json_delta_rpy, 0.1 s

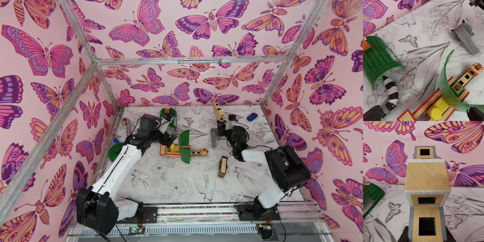R 458 -170 166, 96 26 -13, 24 -96 -15, 31. L 349 140 226, 60 -51 -62, -66 -75 -2, 94. Camera -105 73 888, 62 0 -78, -2 -100 -1

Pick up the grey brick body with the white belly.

{"right": {"position": {"x": -5.5, "y": 12.4, "z": 5.2}, "rotation": {"roll": 0.6, "pitch": -0.8, "yaw": 1.8}, "grip": 0.00}, "left": {"position": {"x": 0.5, "y": -6.0, "z": 2.6}, "rotation": {"roll": -2.3, "pitch": -0.2, "yaw": 1.4}}}
